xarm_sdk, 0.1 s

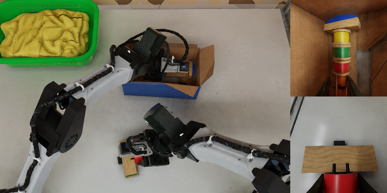R 168 -5 30, -10 59 -80, 99 17 0, 49. L 469 -89 39, 38 -46 -80, -88 8 -46, 29. Camera 14 -27 834, 40 1 -92, 0 -100 -1
right.set_servo_cartesian([168.0, -4.8, 30.1, -179.9, -36.8, 99.7])
right.set_gripper_position(438)
left.set_servo_cartesian([469.1, -89.0, 38.6, -150.2, -22.4, -107.5])
left.set_gripper_position(264)

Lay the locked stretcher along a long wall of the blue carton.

right.set_servo_cartesian([168.0, -4.8, 30.1, -179.9, -36.9, 99.7])
right.set_gripper_position(41)
left.set_servo_cartesian([466.5, -85.9, 41.5, -150.4, -22.3, -107.5])
left.set_gripper_position(269)
